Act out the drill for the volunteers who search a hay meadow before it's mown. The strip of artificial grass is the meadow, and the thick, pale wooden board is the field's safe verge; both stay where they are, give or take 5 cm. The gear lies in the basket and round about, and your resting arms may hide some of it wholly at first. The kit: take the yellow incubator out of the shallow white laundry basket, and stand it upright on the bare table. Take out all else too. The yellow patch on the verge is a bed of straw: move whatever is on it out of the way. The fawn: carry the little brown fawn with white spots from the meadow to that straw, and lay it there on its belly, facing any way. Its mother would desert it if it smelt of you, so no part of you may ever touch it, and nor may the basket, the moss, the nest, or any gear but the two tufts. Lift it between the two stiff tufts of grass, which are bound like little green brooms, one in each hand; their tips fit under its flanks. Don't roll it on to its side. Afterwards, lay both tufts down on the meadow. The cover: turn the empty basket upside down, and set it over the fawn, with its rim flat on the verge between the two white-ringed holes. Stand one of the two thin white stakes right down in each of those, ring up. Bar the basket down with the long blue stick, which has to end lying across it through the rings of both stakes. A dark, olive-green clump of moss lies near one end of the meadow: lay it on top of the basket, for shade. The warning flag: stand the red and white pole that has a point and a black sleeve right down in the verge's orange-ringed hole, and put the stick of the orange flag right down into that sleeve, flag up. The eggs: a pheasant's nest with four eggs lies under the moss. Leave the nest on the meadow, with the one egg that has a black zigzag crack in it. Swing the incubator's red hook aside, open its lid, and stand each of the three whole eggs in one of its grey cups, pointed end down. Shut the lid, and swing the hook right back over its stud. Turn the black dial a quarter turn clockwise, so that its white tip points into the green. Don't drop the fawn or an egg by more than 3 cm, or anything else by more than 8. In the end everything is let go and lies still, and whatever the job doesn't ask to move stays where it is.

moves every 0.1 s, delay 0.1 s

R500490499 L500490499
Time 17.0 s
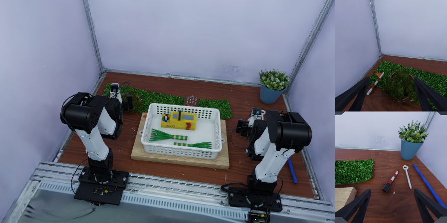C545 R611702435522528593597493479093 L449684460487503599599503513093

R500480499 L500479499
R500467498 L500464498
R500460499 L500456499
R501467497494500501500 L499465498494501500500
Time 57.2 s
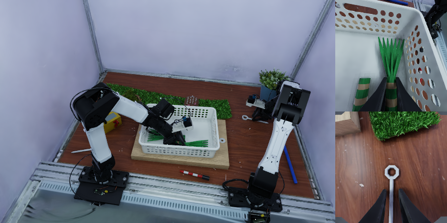C545 R623719455451586513530503595036 L530703404574566485493486401020

R454425465503498493509 L499434513503500497490
R444422466505498491500 L489438520
R440430466506498490500 L477439532502500500490
R442441465506500489500 L468438539502501500490
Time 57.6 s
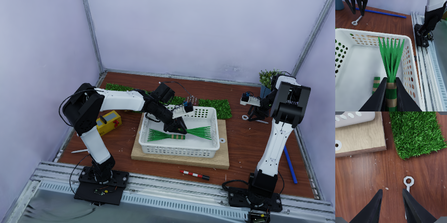C545 R606703443457590509523502597044 L528687410574566488496486401020

R443450464505501489500 L464442544502503500490
R443454464505502489500 L462450544501505501490
R443457464506503490500 L463470547500507503490
R443460462505503490500 L463483548499507504490
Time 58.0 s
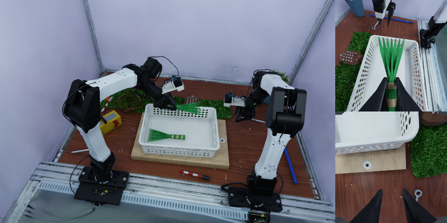C545 R585695431467594507517499599044 L516671430573568493501488401020

R443462461505504490500 L465497551500507504490
R443464460505505490500 L468504554501507503490
R444466457504505491500 L472511556502506503490
R447468456503506491500 L475515559503505503490
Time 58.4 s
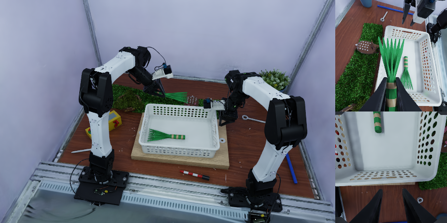C545 R563689419478597507509495599044 L504674450567573490501485401020

R448471455503507491500 L480526556504505503490
R448471457504507491500 L484537553504504504490
R447473459505507492500 L492551543504504504490
R447479461504508492500 L499559538504503504490
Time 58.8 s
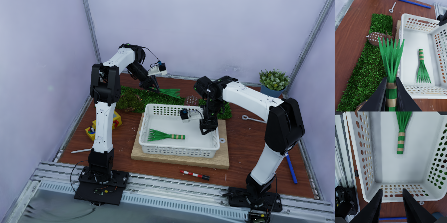C545 R542686404489599507503493600044 L498687466564575487500484401020

R451489463502508492500 L505559533506502503490
R454492465502508493500 L507557533507501502490
R468490474503508496500 L507544528507501501490
R479485482503508498500 L507532523507501500490
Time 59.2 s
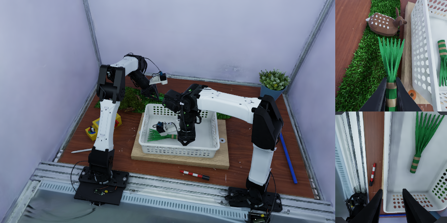C545 R523690391500600506500494600044 L498706473561578487500483401020

R493480492503508501500 L506516517507501500490
R499478499503507502500 L506505512506501499490
R503478500503505503500 L505501509505501499490
R502479500503504503500 L504501507503501499490
